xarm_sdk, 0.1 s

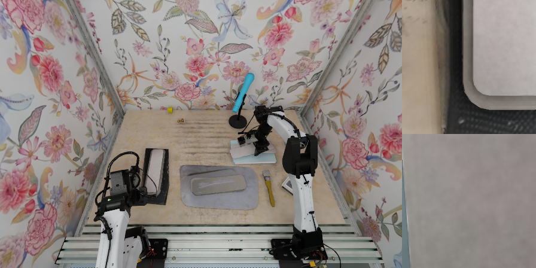R 454 -198 44, -7 19 -98, 96 27 -2, 78. L 187 330 93, 49 1 -87, 2 -100 0, 39. Camera -124 67 863, 64 1 -77, 0 -100 -1
right.set_servo_cartesian([453.6, -198.0, 44.1, -179.1, -11.8, 105.7])
right.set_gripper_position(723)
left.set_servo_cartesian([187.4, 329.8, 93.1, -179.9, -29.4, 1.2])
left.set_gripper_position(357)

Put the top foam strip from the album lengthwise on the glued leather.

right.set_servo_cartesian([452.6, -198.9, 46.2, -179.0, -11.6, 105.6])
right.set_gripper_position(733)
left.set_servo_cartesian([187.4, 329.9, 93.1, -179.9, -29.4, 1.2])
left.set_gripper_position(354)
